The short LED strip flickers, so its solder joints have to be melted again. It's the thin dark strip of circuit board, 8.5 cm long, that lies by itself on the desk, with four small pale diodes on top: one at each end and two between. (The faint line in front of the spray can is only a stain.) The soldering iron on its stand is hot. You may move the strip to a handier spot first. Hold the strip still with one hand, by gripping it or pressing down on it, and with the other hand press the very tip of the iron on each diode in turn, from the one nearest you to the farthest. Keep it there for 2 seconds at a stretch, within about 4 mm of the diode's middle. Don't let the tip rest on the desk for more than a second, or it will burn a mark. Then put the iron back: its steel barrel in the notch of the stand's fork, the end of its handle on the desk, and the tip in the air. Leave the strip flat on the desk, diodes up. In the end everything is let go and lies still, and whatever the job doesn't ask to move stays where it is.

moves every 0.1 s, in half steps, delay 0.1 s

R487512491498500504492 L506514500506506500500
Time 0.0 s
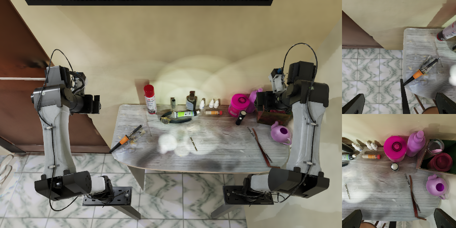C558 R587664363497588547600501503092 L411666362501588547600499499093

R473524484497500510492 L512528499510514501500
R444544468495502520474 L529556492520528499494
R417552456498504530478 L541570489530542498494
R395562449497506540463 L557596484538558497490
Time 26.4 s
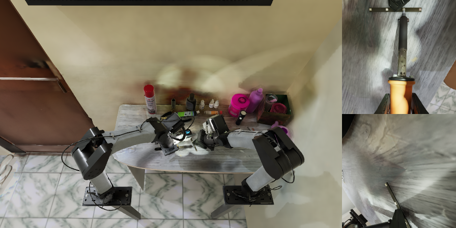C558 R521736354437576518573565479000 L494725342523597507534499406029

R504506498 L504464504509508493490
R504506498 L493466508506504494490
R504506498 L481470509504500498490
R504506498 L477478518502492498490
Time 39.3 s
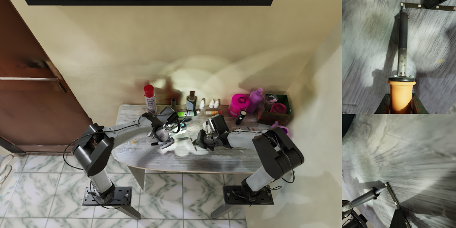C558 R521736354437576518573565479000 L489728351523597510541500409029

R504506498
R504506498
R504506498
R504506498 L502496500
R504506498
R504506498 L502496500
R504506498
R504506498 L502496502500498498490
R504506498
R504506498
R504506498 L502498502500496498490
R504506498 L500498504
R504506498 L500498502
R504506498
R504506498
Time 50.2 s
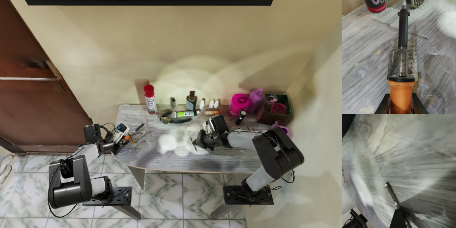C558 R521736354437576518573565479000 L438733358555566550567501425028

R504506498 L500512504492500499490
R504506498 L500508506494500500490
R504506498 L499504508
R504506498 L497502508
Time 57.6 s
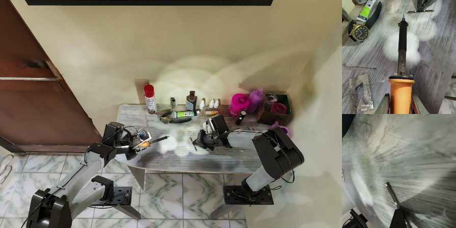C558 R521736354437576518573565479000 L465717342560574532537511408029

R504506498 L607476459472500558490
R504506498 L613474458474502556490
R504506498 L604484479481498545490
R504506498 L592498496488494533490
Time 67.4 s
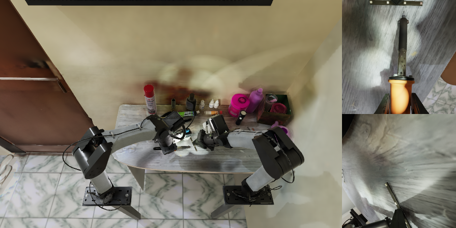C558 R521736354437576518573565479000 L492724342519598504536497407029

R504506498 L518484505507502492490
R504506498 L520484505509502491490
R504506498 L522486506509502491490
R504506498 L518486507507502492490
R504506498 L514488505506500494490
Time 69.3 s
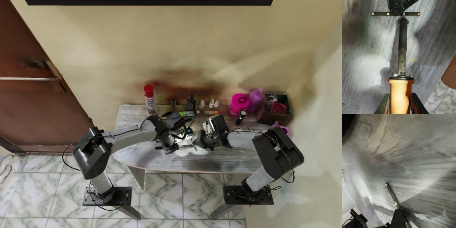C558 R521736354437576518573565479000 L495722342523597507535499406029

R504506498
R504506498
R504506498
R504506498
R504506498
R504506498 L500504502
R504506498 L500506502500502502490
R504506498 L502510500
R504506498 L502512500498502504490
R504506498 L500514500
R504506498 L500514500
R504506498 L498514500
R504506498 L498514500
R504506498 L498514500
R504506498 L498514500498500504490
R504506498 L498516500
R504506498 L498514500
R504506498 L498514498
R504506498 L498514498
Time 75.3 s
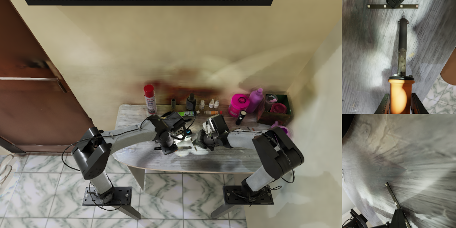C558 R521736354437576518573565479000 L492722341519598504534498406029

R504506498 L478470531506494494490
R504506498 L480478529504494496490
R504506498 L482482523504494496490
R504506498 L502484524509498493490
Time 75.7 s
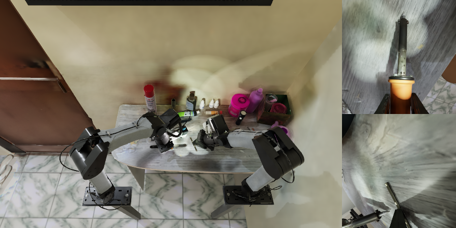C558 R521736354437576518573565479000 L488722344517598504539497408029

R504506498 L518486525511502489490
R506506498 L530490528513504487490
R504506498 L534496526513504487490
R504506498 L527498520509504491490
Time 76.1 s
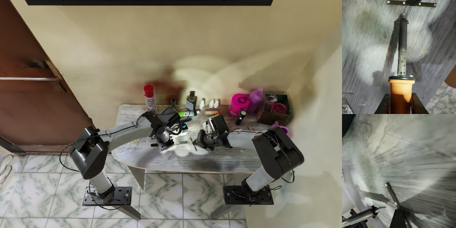C558 R521736354437576518573565479000 L490722347521597508540499408029

R504506498 L519498513506504494490
R504506498 L513494509506504496490
R504506498 L513490509506504494490
R504506498 L511488511506504494490
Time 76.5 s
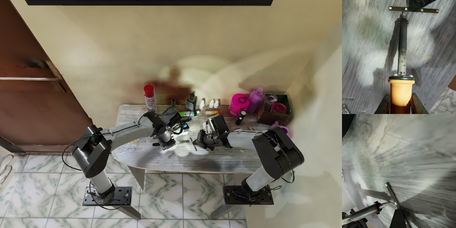C558 R521736354437576518573565479000 L491723348521597508540499408029

R504506498 L511488511506504494490
R504506498 L511488511506504494490
R504506498 L511488511506504494490
R504506498 L509490509506504496490
R504506498 L506490506
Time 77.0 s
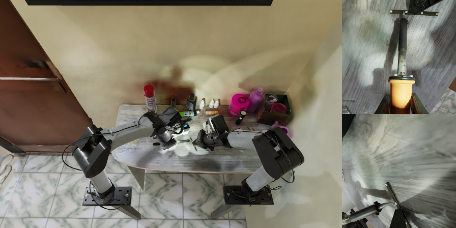C558 R521736354437576518573565479000 L492723348523597510539500408029

R504506498 L506492504
R504506498 L506492504
R504506498 L504492502
R504506498 L504492502
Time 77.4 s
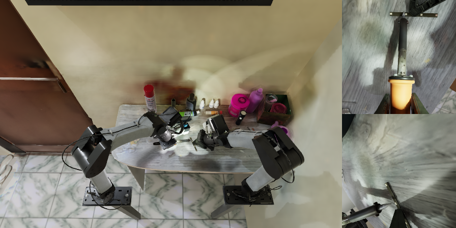C558 R521736354437576518573565479000 L492723349523597510538501407029

R504506498 L504492502
R504506498 L504492502
R504506498 L504492502
R504506498 L504492502
R504506498 L504492502
R504506498 L504492502
R504506498 L502494500
R504506498
R504506498
R504506498
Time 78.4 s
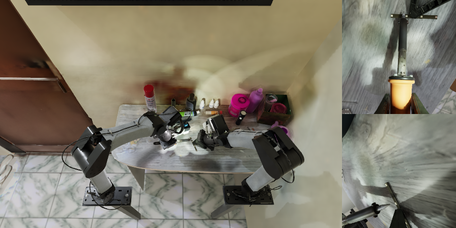C558 R521736354437576518573565479000 L492722349524597511538501407029

R504506498
R504506498
R504506498
R504506498 L498504500
R504506498 L498506500500504502490
R504506498 L498510498
R504506498 L498514498498506504490
R504506498 L496516498496504506490
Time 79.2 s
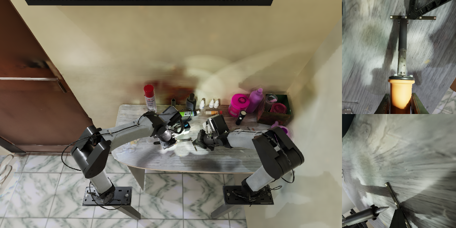C558 R521736354437576518573565479000 L493722349524596511536502407029

R504506498 L496520496496502506490
R504506498 L496520496496502506490
R504506498 L494520496494500506490
R504506498 L494520496494500506490
R504506498 L494520496494500506490
R504506498 L494520496494500506490
R504506498 L492520495493500508490
R504506498 L492520497496500506490
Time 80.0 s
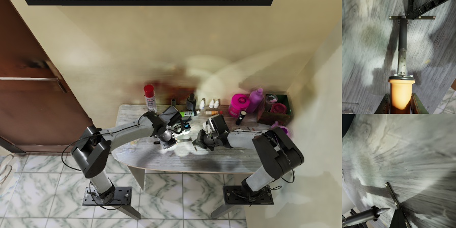C558 R521736354437576518573565479000 L492722349524597510535502406029

R504506498 L496512500
R504506498 L498506502
R504506498 L498504500
R504506498 L498504500
R504506498 L498504500498498502490
R504506498 L498504500
R504506498
R504506498
R504506498
R504506498
R504506498 L498502498
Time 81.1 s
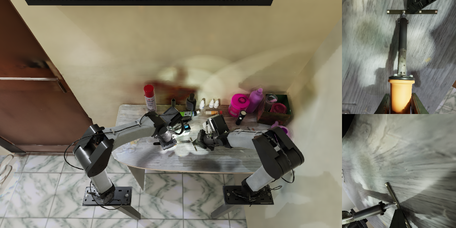C558 R521736354437576518573565479000 L492724349522597509535501406029

R504506498 L496502498
R504506498 L496502498
R504506498 L496502498
R504506498 L496502498
R504506498 L496502498
R504506498 L498502498
R504506498
R504506498
R504506498
R504506498
R504506498
R504506498
R504506498
R504506498
R504506498
R504506498
R504506498
R504506498
R504506498
R504506498
R504506498
R504506498 L502488502502500496490
R504506498 L506474504507500492490
R504506498 L501472510507498492490
R504506498 L499470518509494491490
R504506498 L494474524509492491490
R504506498 L488478529507490492490
R504506498 L488478531507490492490
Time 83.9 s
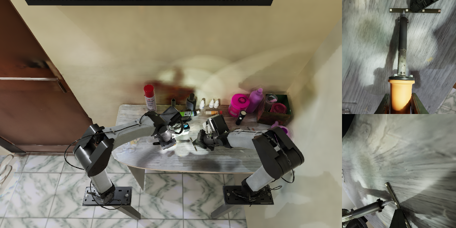C558 R521736354437576518573565479000 L491724350521597509537500407029

R504506498 L490480531507492492490
R504506498 L498482522507494492490
R504506498 L503486514506498494490
R504506498 L512486507506502494490
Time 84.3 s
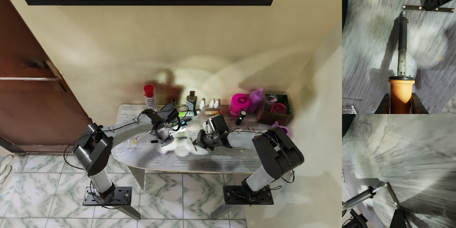C558 R521736354437576518573565479000 L489724352521597510541500409029

R504506498 L514488503506504494490
R504506498 L514490503506502494490
R504506498 L512490503504502494490
R504506498 L510490503504502496490
R504506498 L510490503
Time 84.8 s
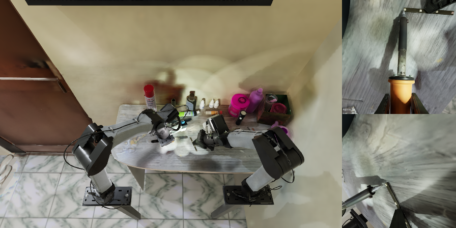C558 R521736354437576518573565479000 L489724353522597511541501409029

R504506498 L510490503504502496490
R504506498 L510490503504502496490
R504506498 L508492503
R506506498 L506492502
R504506498 L504492502
R504506498 L502492500
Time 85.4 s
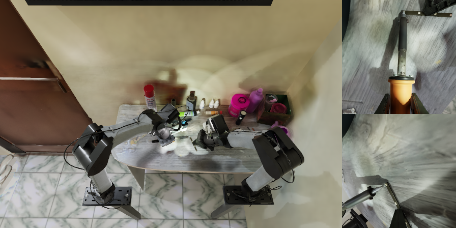C558 R521736354437576518573565479000 L490724353523597511540501409029

R504506498 L502494502
R504506498 L502492502
R504506498 L502494500
R504506498 L500494500
R504506498 L500494500
R504506498 L500494500
R504506498 L500498500
R504506498
R504506498
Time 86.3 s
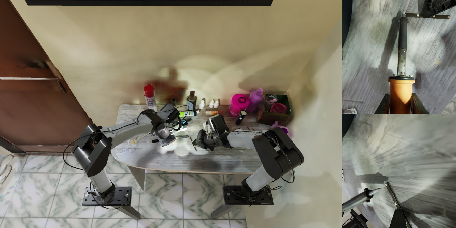C558 R521736354437576518573565479000 L490723353523596512540502408029

R504506498 L500502500
R504506498 L498504500
R504506498 L498508498498500502490
R504506498 L496510498
R504506498 L496512498496500504490
R504506498 L494516496496500504490
R504506498 L494514496496500504490
R504506498 L494516496496498506490
R504506498 L494516496496498506490
R504506498 L494516496494498506490
R506506498 L494516496494498506490
R504506498 L494516496494498504490
R504506498 L496514498496498504490
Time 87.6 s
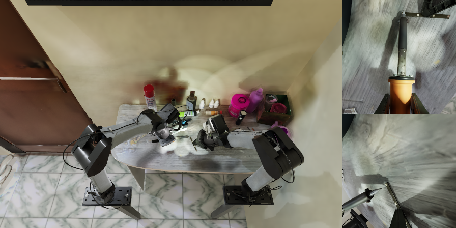C558 R521736354437576518573565479000 L490723353523597512540501409029

R504506498 L496512498496498504490
R504506498 L496510498
R506506498 L498504500
R506506498
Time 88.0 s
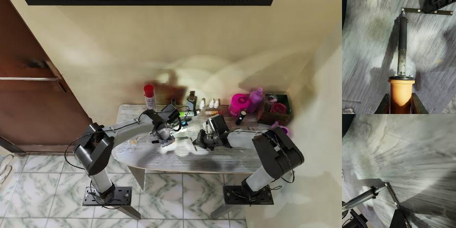C558 R521736354437576518573565479000 L490725352521597510541500409029

R504506498 L498502500
R504506498
R506506498
R506506498
R504506498 L498502498498498500490
R504506498
R504506498
R504506498
R506506498 L498502498
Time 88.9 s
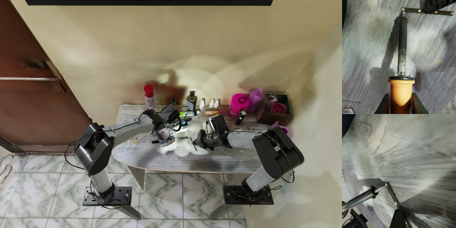C558 R521736354437576518573565479000 L490725352521597510542500409029

R504506498 L498502498
R504506498 L498502496
R504506498 L498502496
R506506498 L498502496
R504506498 L498502498
R504506498 L498502498
R504506498 L498502496
R504506498
R504506498
R504506498
R504506498
R506506498
R506506498
R504506498
R504506498
R504506498
R504506498
R504506498 L502484504504500498490
R504506498 L504468504508500495490
R504498500500502500500 L492452499509500493490
R502490504504502500500 L482436495511498493490
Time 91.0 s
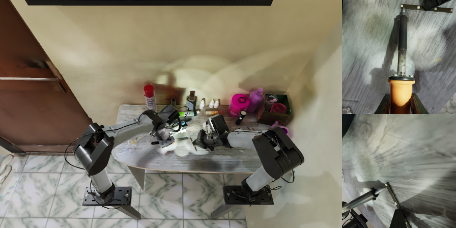C558 R521736354437576518573565479000 L489724351521597509542499409029

R500480506508502503500 L445446506524494478490
R499468510510502505500 L412464520536488466490
R497454514516502507500 L372484529545484459490
R493438520521502510500 L359492532547484457490
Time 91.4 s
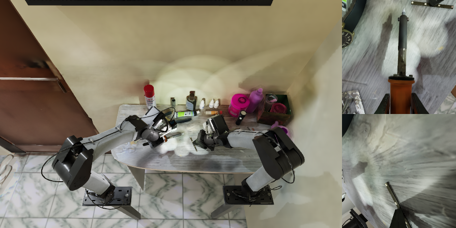C558 R521736353438577517573564478000 L475720352534590527550506414029

R501426512521502512500 L356500530549488457490
R510416503517500511500 L360500526549492455490
R516414495515500511500 L378500520549500457490
R518414497517498511500 L397498515549506459490
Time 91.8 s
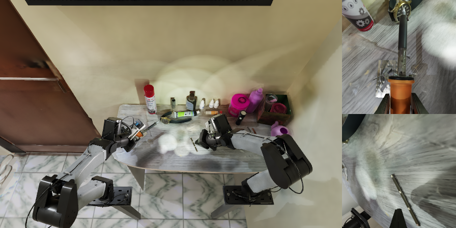C558 R524731352439577519574564479000 L449723358544573553567513427029

R514418503517498513500 L450504504528514468490
R508422505517496513500 L490514495506520474490
R499430508517494515500 L514502495501522484490
R491430513519494517500 L510488505507514490490
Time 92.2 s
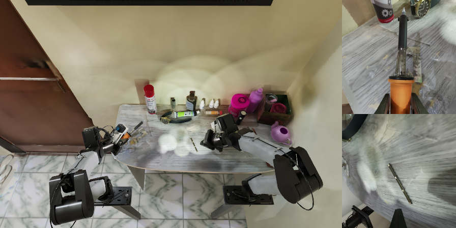C558 R529726349441578520575562477000 L437728358553561560570508429029

R485436519519494517500 L507476511512510497490
R481440519519494517500 L503480512510506497490
R481442521517496515500 L501480512510504499490
R483444521517496515500 L501482512508504499490
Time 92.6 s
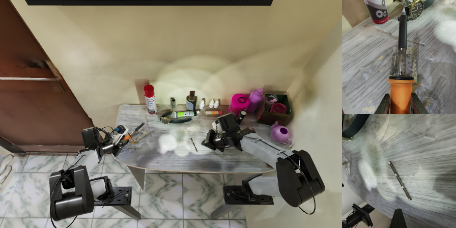C558 R530725348440578520574563478000 L438728358557559558568507427029

R483442521517496515500 L499484512508502499490
R480442523519496515500 L499486512506502500490
R483450521517496515500 L497488510
R487468513511498511500 L497490508
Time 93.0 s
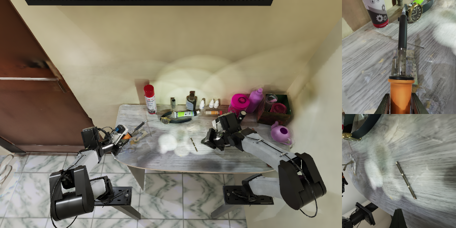C558 R529721349437575522572566481000 L439727358558557559567508426029

R494484506504498504500 L497492508
R498492504 L500496504
R498496504
hold
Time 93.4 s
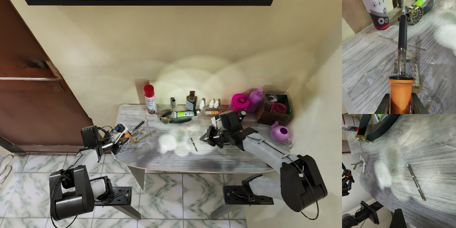C558 R527717351434571524570570484000 L438726359558556559567510426029

R502504498
R502504498
R502504498
R502504498
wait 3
L496510502494498500490
L494520502488498497490
L496528500486498497490
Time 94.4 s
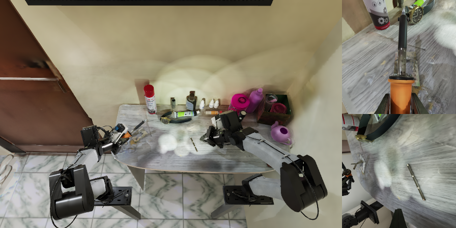C558 R527717351435572524570569484000 L438727359558557558567508426029

L498530498486498497490
L498524498488498497490
L498520500490498497490
L498514502492498497490
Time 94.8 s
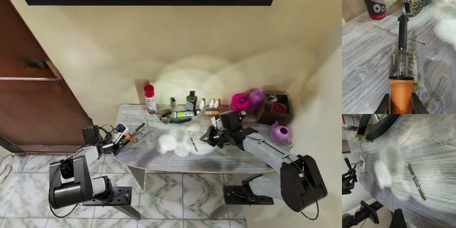C558 R527717351435572524570569484000 L438731358559561553567501426029

L498514502494498498490
L498510502494498498490
L498508500
L498506500
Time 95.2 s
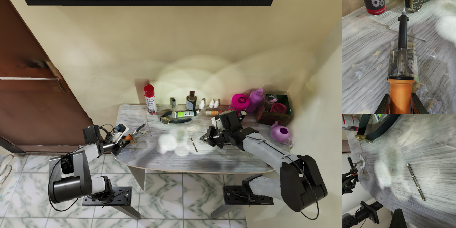C558 R528717351435572524570569484000 L438733358559562551567498426029

L498504500
L498504500498498498528
L498504500498498500528
L498504500498498500522
